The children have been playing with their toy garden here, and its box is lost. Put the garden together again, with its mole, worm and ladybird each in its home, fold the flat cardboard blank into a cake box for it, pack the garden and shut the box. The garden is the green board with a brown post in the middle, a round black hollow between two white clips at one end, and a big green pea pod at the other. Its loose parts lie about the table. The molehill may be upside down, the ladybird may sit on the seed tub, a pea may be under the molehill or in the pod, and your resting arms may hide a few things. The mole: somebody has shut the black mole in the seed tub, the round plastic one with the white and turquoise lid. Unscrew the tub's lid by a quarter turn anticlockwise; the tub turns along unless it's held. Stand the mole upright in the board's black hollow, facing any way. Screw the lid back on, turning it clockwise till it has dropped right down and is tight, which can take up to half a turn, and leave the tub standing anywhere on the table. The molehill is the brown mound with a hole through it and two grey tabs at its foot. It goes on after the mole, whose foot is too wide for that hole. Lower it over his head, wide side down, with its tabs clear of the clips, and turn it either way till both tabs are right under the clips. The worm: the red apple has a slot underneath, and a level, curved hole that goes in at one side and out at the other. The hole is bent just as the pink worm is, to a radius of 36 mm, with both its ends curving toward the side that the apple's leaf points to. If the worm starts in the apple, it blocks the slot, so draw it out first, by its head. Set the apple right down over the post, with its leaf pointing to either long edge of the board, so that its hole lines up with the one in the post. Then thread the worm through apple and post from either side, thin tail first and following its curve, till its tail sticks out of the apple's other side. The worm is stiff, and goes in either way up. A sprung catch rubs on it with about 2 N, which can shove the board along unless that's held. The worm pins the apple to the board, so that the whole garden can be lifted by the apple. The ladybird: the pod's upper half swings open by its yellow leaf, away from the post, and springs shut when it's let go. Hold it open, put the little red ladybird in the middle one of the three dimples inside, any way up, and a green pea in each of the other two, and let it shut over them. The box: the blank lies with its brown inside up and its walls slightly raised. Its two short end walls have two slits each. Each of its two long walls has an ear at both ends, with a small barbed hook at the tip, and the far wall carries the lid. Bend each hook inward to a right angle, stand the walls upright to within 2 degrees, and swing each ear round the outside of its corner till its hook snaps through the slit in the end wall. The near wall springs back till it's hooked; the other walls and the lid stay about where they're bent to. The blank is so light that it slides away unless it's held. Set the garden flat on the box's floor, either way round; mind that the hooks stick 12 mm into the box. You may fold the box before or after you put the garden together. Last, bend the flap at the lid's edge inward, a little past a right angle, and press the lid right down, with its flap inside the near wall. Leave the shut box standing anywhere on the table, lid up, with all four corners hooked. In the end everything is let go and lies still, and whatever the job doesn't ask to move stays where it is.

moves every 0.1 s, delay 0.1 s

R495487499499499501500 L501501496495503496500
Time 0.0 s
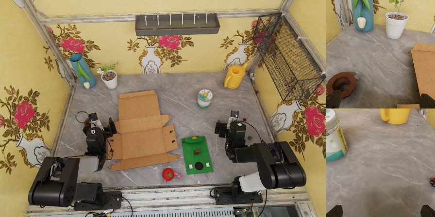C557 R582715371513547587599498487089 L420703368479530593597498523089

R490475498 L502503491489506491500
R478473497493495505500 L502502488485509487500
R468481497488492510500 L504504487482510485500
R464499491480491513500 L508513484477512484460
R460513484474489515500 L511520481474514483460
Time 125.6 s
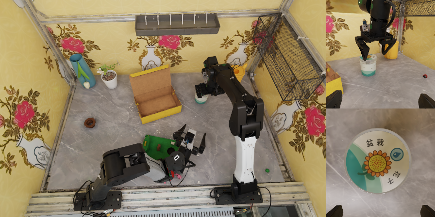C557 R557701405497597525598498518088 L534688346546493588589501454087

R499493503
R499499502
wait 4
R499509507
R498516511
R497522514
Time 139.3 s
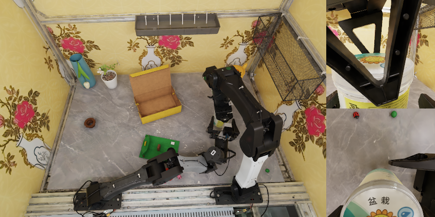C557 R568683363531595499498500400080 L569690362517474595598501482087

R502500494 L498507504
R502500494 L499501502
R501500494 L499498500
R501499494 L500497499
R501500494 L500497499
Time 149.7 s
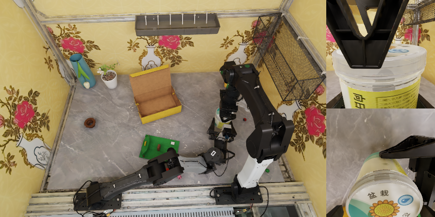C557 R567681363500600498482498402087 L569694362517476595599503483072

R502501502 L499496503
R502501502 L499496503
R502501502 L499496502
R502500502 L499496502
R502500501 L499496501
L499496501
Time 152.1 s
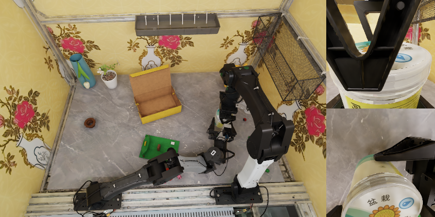C557 R568683361500600496481496402087 L568693363516474595599501484072

R501495506504501501500 L505512497498501506490
R498494504503501501500 L511529494497502512490
R498494503 L513535493496502514490
R498494503 L511535495496501513490
R498495503 L510534496496501513490
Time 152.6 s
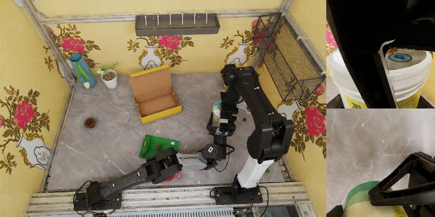C557 R569684362501600496480497402087 L566685365512470595599493485072

R498495502 L509530497497501511490
R498495502 L507526497498501509490
R498496502 L505520498498501506490
R498496501 L503516499499500504490
R498498501 L502512499
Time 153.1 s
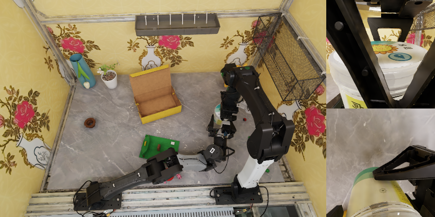C557 R569683362501600497480498402087 L567690365515474595599501484072

R498498500 L501506499
R499498500 L500498500
L499491500
L499488501501500497490
L499489501
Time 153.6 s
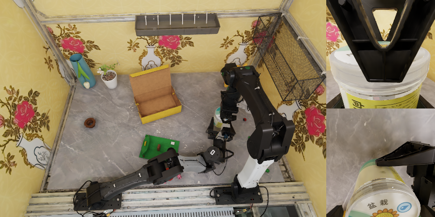C557 R569683363501600498480498402087 L568696364517476596599504484072

L499490500
L499490501
L499490501
L499491501
L499492501
R500494499 L499492500
R500487499 L499492500
R500484499 L499493500
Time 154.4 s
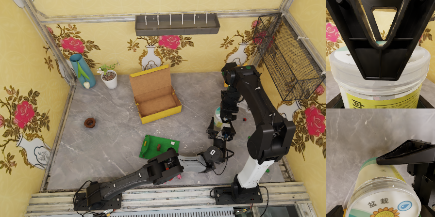C557 R568681363500600500480500402087 L568695364516475595599503484072

R501487497 L499495501
R501498493494499499500 L499496501
R501505492493499499500 L499496501
R501509494493499499494 L499496501
R501509495493499499494 L499496500
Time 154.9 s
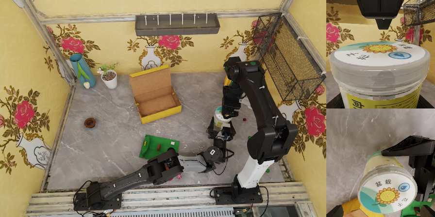C557 R568675364499600504480504402086 L568694364516475595599503484072

R501509496494499499488 L499496500
R501509496494499499488 L499497500
R501508496495500499491 L499498501
R501505496496500500500
R501503495496500500500 L500504500
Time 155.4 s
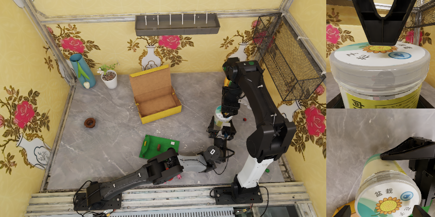C557 R568676364499600501480501402069 L568692364516474595599501484072

R501502495497500500500 L500505500
R501501495497500500500 L500504500
R501504495 L500503500
R501508495 L500502500
R501510496
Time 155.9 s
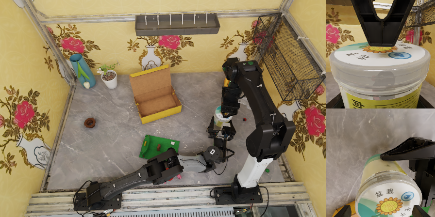C557 R568677364500600500480500402069 L568693364516475595599502484072

R501510498
R501509501
R500508503
R500507504
R499507505
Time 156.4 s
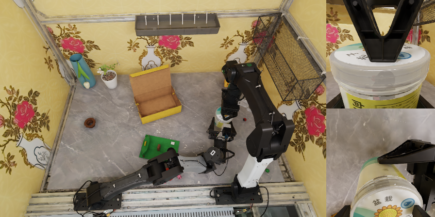C557 R569680362500600496479496402069 L568694363517475595599503483072

R499508505 L499499502
R499507506 L499498502
R498506505 L499497501
R498505505 L499496501
R498505505 L499496501
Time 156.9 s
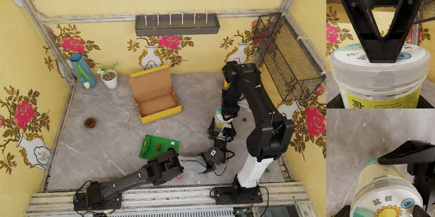C557 R569681363500600496479496402069 L569694363517476595598504483072

R498505505 L499496501
R498500505 L499496501
R498494504 L499495501
R498490504 L499495501
R498487504 L499495501
R499490504 L499498501
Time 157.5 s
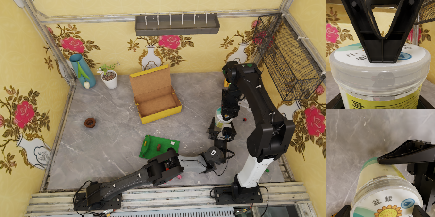C557 R569680363499600497479497402069 L569693363517475595599503483072

R500495503 L499503500
R501498503501500499520 L500505499
R502498503500500498520 L500506499
R502498503500500498511 L500506499
R502498503 L501507500499500503490
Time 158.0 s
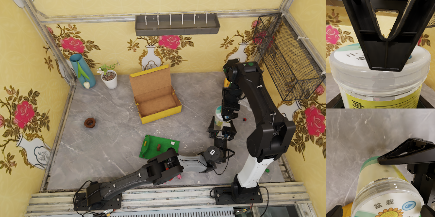C557 R569679363498600498479497402088 L568691363516473595599500483072

R502498503 L501507500499500503490
R502498503 L501507499499500503490
R502498502 L501507499499500503490
R502498501 L501507499499500503490
L501506499
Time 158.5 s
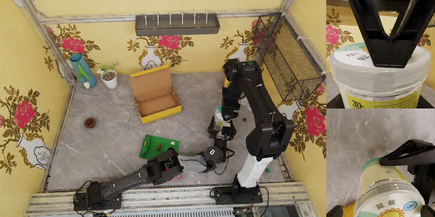C557 R569678363500600497479497402088 L568692363516474595599500483072

L502504499
L502503499
L502502500
L502502500
L501501500
L501500499
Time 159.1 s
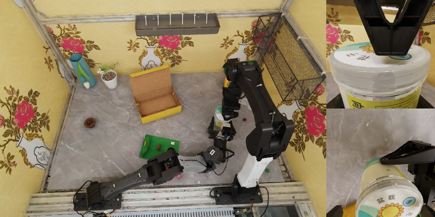C557 R569678364500600498479498402088 L568693363517474595599502483072

hold
hold
hold
R497500498
R495502496
R493503495
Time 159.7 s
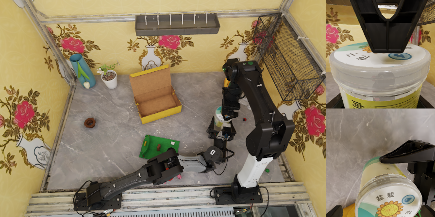C557 R569678363500600498480498402088 L568693363517475595599503483072

R493504493
R496502495
R498500497502502501500
R499498499503502501500
R499499500503502501500
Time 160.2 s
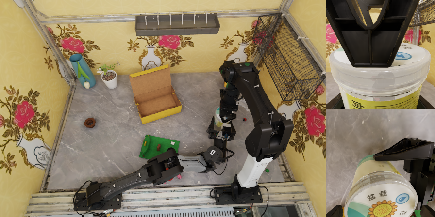C557 R567679362501600496481496402088 L568693363517475595599503483072

R499499500503502501500
R499500500503501501500
hold
R499499503
R499500503
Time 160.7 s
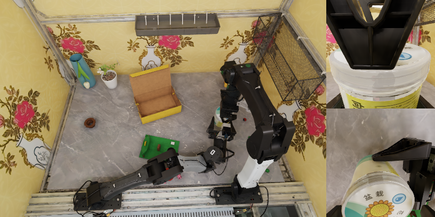C557 R567679361501600497480498402088 L568693363517475595599503483072

R499501502
hold
hold
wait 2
R500503499
R500506499
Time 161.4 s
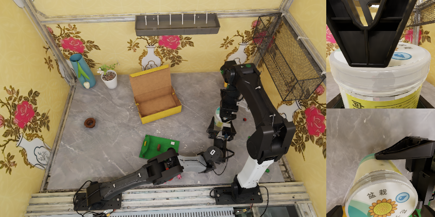C557 R567679362500600499480499402088 L568693363517475595599503483072

R500508500
R500506501
R500504502
R500503502
hold
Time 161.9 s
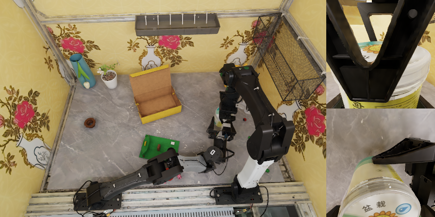C557 R567683361500600497480497402088 L568693363517475595599503483072

hold
R501498503
R502497505
R502497506
R503497508
R503497510
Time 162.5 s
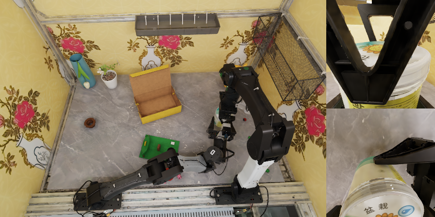C557 R567683362500600498480498402088 L568693363517475595599503483072

R504498511
R503500510
R503501510
R504501509
R504501509
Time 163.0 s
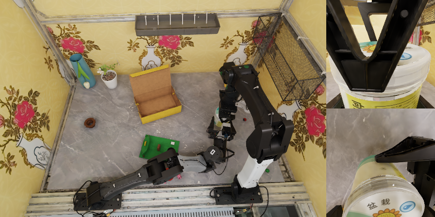C557 R567682362500600498480498402088 L568693364517475595599502483072

R504501509
R504501509
R504500508
R504500507
R504500505
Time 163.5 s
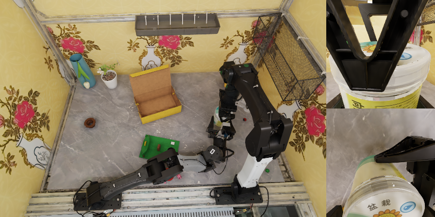C557 R567682363498600496480496402088 L568693364516475595599503484072

R504500505
R504500504
R504500504
R503500504
R503500504
R503500504
R503500504
R503500504
R503500504
R503500504
R503500504
R502500503
R502500503
R502500503
R502500503
R502500503
R502500503
R501500503
R501500503
R501500503
R501500503
R501500502
R501500503
R501500502
R501500502 L499500500500500499507
R501500503
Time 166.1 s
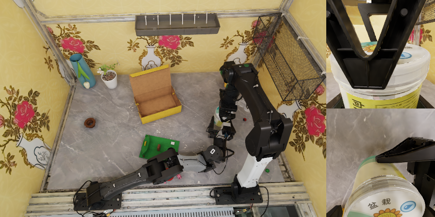C557 R567682364499600496480496402089 L568693364517475595599504484072

R501500502
L499498499
L499497499
R498500499 L499496499501500497500
R498500498 L499496499501500497500
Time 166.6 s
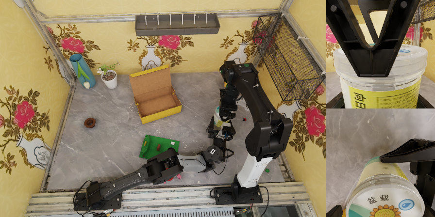C557 R568682365501600498480498402089 L568694364517476596599505484072

R499500499 L499496499501500497500
R499500500 L499496499
R500500501 L499496499
R500501502 L499496499
R501501502 L500496499
R501502502 L500497500
R501504501497500501500 L500497500
